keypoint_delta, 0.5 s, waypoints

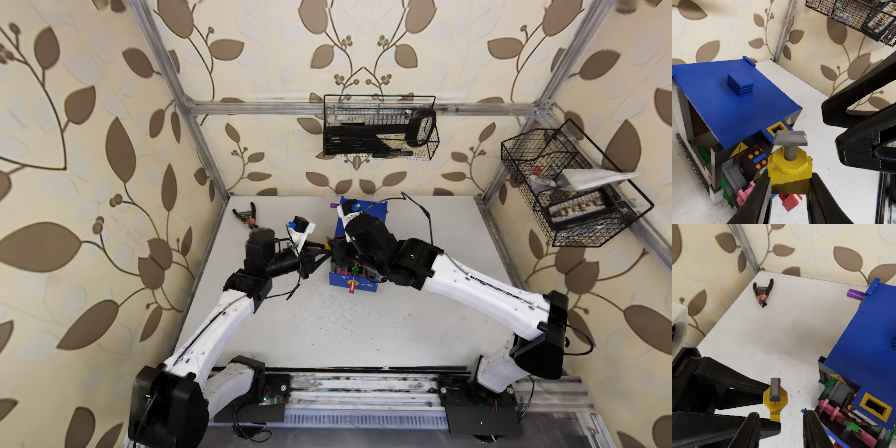R -1 581 413, -52 55 66, 85 26 45, 27. L -34 628 416, 85 26 47, 53 -31 -79, 25. Camera 889, -1 78 63, 100 1 0

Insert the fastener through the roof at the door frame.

R485512515502498500493496497 L500498500487508520513492481
